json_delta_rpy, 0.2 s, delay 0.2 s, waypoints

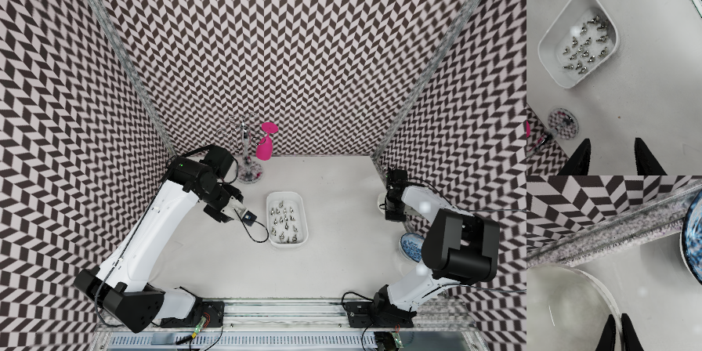R 327 -470 75, 8 -47 -88, -94 27 -23, 7. L 247 158 262, 13 -29 -95, -79 55 -28, 41. Camera -43 66 797, 63 1 -78, 0 -100 -1

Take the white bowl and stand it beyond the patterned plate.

{"right": {"position": {"x": 1.1, "y": -4.6, "z": 0.3}, "rotation": {"roll": -1.1, "pitch": -1.7, "yaw": -2.8}, "grip": 0.01}, "left": {"position": {"x": -0.6, "y": 1.0, "z": -2.9}, "rotation": {"roll": 0.4, "pitch": 0.5, "yaw": 0.7}, "grip": 0.45}}
